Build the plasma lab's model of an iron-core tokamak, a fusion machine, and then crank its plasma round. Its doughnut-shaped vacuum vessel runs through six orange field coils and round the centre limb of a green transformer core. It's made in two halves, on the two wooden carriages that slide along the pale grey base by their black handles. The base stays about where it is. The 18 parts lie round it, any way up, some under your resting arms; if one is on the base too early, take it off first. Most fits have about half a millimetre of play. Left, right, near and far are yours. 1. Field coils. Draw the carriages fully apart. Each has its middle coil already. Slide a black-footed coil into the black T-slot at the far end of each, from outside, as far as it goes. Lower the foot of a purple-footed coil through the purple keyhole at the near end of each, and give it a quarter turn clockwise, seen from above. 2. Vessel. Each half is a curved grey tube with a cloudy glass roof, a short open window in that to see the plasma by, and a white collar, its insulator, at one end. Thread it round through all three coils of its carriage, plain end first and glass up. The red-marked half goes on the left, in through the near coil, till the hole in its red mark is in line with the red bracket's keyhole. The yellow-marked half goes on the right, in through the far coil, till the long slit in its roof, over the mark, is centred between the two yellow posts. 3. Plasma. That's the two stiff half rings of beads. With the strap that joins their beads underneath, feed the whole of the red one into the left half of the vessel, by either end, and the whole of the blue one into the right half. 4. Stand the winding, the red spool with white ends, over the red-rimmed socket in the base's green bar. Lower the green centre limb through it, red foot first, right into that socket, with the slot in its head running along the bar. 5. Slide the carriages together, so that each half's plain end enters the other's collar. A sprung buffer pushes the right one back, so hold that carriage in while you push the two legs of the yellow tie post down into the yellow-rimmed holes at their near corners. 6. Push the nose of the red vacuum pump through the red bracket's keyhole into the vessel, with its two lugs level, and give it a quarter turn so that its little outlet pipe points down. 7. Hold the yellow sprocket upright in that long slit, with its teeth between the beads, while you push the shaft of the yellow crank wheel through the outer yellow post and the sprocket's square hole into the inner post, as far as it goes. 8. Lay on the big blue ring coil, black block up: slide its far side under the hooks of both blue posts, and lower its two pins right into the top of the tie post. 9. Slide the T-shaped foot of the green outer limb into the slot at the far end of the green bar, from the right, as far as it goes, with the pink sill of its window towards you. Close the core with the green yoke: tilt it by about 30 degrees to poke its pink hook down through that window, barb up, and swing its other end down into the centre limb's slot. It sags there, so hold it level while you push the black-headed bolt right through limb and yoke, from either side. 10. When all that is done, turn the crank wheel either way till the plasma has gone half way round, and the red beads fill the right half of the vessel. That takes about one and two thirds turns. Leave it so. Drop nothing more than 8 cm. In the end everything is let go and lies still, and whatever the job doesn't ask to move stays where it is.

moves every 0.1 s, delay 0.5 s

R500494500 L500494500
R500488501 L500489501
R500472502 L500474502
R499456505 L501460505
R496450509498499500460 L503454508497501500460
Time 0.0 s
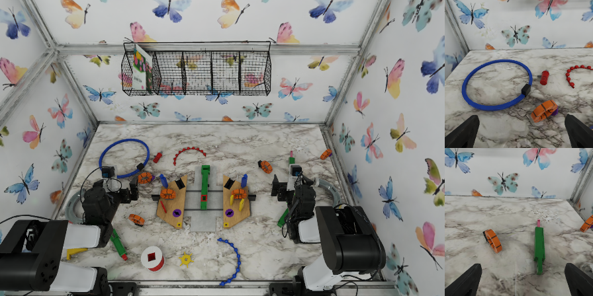C551 R562696376501528596600497500095 L409693373500528596600501500095

R494457510491498499460 L504459508491502500460
R489473507481495499460 L507475505482503501460
R485486503475493499460 L510487502475504501460
R482491493470492498460 L513494495471505502460
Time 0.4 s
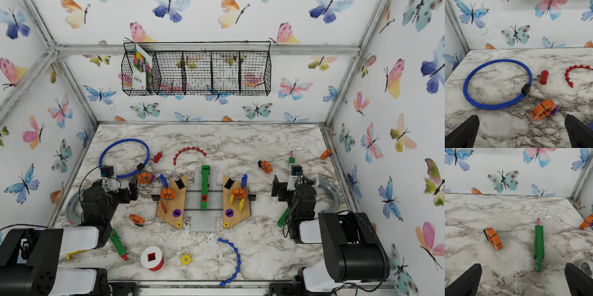C551 R562691376501528596600497500095 L409688373500527596600501500095

R480490484469491498473 L515493488469507502473
R480484471469490498489 L515491477469507503490
R482480460469490498500 L514491469468507503500
R484478447469491499500 L513490457467508503500
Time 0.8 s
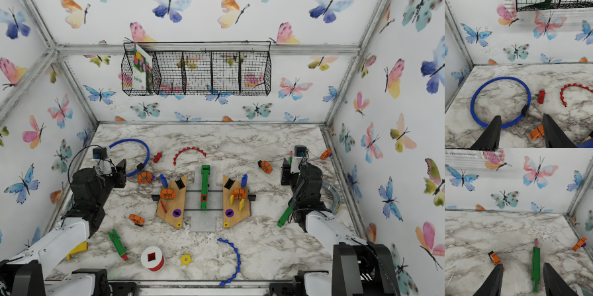C551 R562675381500531595600497501037 L409672377500530596600501499037

R485476438470491499500 L512489449467508503500
R488483439474492499500 L509493449471507502500
R491489445478493499500 L507498454476506502500
R494495454482494499500 L505504461480504502500
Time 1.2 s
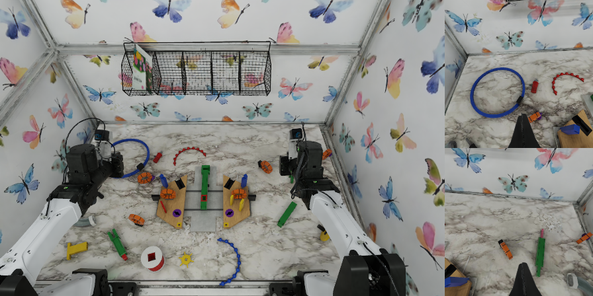C551 R557666379494556582599497509000 L414662375505553585600502493000

R494495463487495500500 L504503469484504501500
R494492471491496500500 L504499476488503501500
R494490478494496501500 L503496483492503501500
R495488482497496501500 L503495486494503501500
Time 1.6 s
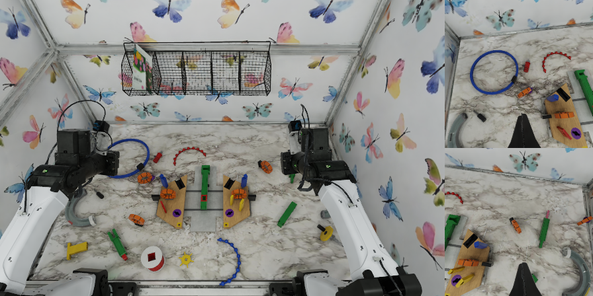C551 R554658368490572569599498516000 L416655366508569572599501488000

R496487484498497501500 L503494488496503500500
R496488485498497501500 L503493489496502500500
R496486485499497501500 L503492489497502500500
R495486486499497501500 L503492490497502500500
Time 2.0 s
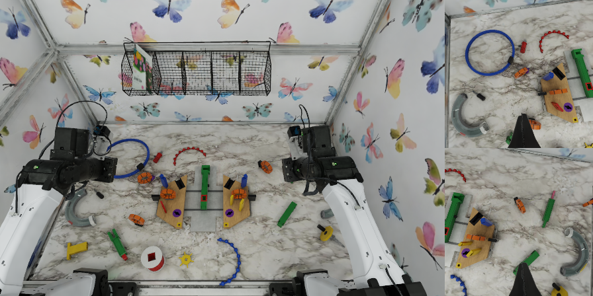C551 R553658358489582557598500518000 L417656357508580560599500486000

R495488488500497501500 L503494492498502500500
R495489491501497501500 L503495494
R495490493502497501500 L503495497
R495490494502498502500 L503494498
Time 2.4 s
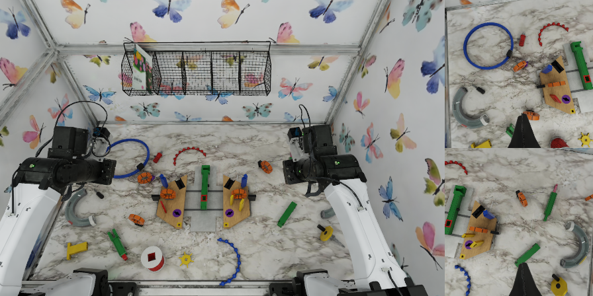C551 R553657355489583554598501519000 L417655354508582557599500485000

R495489495502498502500 L503494499
R496489495503498502500 L503495499
R496490496503498501500 L502498499
R498494497
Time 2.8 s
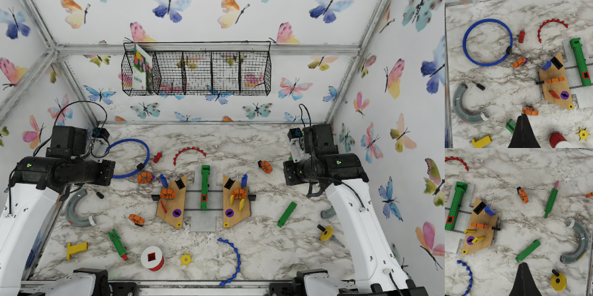C551 R553656353489585552598501520000 L417655352508583555599500485000

R498497499
hold
hold
hold
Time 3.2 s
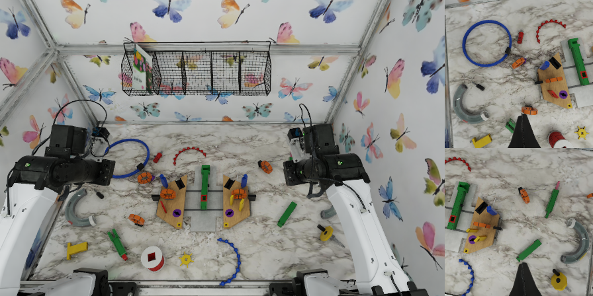C551 R552654352487584553598502521000 L418653352509583555599500483000

hold
hold
hold
hold
